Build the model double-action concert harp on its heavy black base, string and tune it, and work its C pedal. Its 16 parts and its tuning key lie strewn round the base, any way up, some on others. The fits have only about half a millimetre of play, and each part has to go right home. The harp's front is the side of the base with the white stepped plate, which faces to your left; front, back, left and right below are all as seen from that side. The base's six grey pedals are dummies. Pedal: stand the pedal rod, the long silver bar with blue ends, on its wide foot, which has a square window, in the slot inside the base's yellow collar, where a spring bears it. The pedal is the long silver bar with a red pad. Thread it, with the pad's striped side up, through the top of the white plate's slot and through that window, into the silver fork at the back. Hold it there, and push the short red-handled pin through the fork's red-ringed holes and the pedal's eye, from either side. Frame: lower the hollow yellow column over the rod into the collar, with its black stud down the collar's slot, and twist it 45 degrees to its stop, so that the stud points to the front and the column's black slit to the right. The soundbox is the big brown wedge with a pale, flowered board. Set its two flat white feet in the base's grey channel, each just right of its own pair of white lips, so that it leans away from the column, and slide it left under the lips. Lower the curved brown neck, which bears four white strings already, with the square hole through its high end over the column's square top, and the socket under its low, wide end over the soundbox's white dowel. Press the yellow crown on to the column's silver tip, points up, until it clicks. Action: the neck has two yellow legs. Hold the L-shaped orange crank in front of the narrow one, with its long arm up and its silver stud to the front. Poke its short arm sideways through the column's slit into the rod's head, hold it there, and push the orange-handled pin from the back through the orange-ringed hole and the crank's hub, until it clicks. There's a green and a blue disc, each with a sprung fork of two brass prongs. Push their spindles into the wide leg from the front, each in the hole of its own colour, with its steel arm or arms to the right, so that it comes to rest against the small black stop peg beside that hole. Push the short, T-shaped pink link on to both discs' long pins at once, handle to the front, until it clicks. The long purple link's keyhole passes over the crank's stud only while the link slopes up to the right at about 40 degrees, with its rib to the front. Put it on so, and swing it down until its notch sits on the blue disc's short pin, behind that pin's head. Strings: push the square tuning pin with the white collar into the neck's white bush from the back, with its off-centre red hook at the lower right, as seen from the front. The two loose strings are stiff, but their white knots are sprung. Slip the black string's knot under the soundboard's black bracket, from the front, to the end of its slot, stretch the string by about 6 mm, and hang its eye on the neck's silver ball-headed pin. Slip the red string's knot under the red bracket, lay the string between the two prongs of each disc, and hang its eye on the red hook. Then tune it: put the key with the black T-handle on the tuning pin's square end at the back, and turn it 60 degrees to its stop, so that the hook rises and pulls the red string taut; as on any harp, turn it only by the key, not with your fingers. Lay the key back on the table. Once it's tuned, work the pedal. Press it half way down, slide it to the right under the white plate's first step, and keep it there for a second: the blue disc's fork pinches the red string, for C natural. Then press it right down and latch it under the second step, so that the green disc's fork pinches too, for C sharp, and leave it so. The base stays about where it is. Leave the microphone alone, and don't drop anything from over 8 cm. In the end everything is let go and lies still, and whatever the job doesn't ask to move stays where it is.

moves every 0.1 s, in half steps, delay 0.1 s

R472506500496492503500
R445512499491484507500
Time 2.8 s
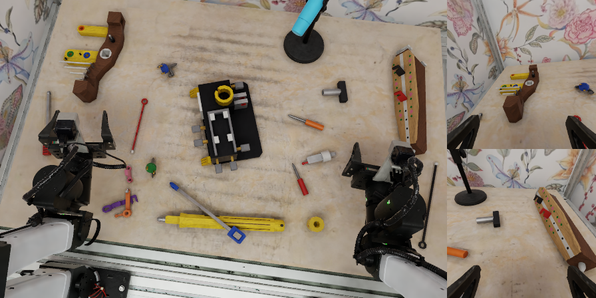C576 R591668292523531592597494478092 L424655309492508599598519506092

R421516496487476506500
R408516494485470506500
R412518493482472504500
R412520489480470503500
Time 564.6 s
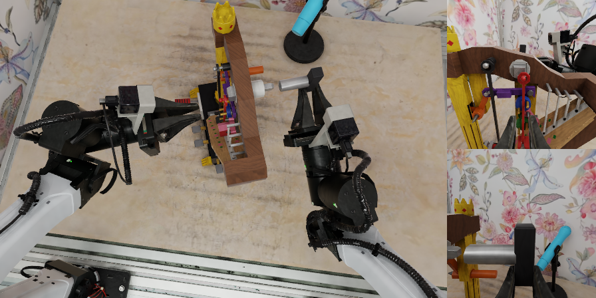C576 R538614306482471594598500519018 L491617294598495520520500402014

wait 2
R494502501
R490502503
R486500502
R486502502
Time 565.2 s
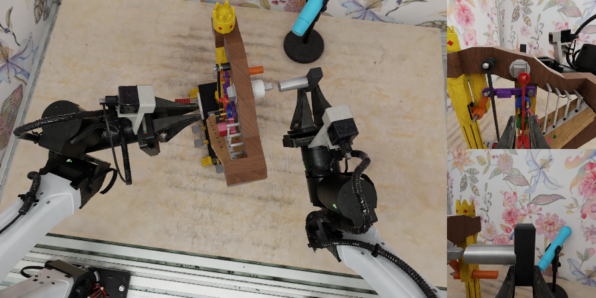C576 R537613306482471594598501519017 L491617294598495520520500402014

R492506503
R497510504
R499510506
R499508506
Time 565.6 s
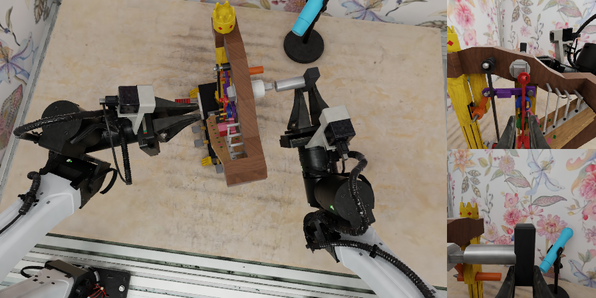C576 R536613306482470594598501519018 L491617294598495520520500402014

R499508506
R499510506
R499512504
R499512504
R499510504
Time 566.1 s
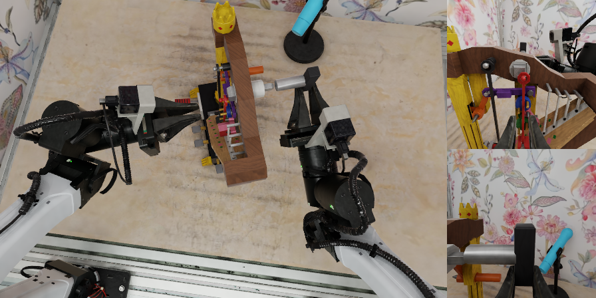C576 R536613306482470594598501519018 L491617294598495520520500402014

R498508502
R498504502
hold
hold
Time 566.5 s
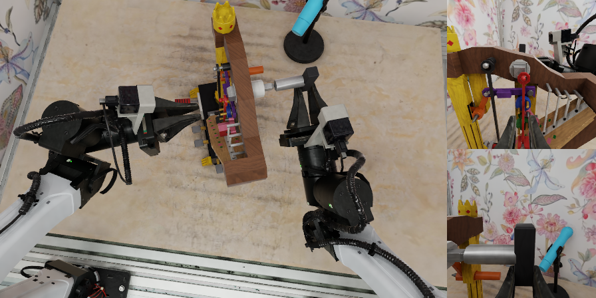C576 R536614306482471594598501519018 L491617294598495520520500402014

hold
R498502500
hold
R498502500
R496502499
hold
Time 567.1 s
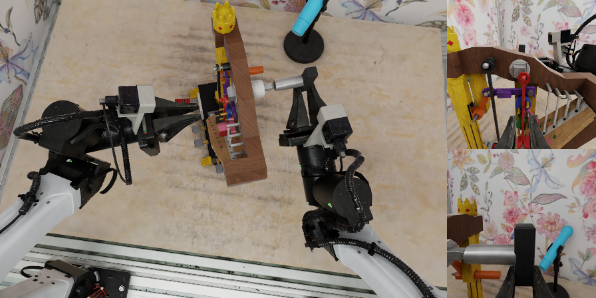C576 R535614307482472594598500519018 L491617294598495520520500402014

hold
hold
R498498498
R496498499
R494498497
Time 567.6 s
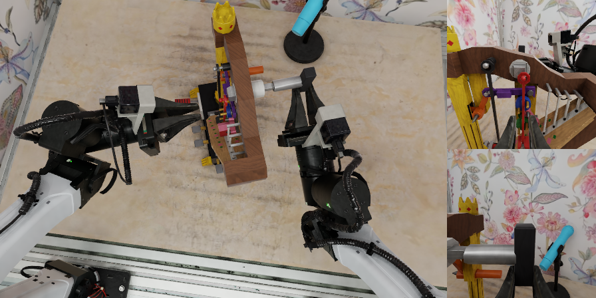C576 R535615306482472594598500519018 L491617294598495520520500402014

R492498497
R490498497
R492498497
R494498497
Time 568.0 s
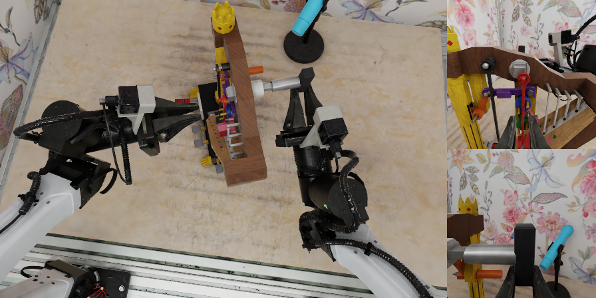C576 R534615306483472595598501518018 L491617294598495520520500402014

R494498499
R496500499
R496500499
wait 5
R490500499502496500490
R482500498502494502490
